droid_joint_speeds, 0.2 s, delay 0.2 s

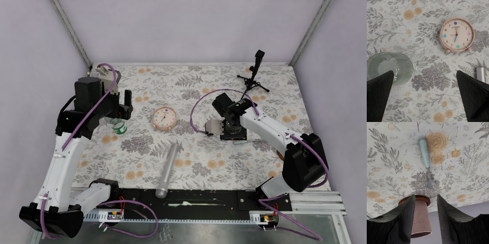R joints 33 87 65 -65 11 -56, 243 -218 110, 17 -11 -98, 99 -1 17, 28. L joints -9 58 70 -47 5 3, 279 248 277, 79 -20 -58, -25 -97 0, 85. Camera -183 -4 945, 51 3 -86, 2 -100 -2

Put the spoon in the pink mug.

[-0.03, 0.26, -0.11, 0.21, 0.05, -0.13, 0.65, 0.00, 0.00, 0.00, 0.00, 0.00, 0.00, 0.00]
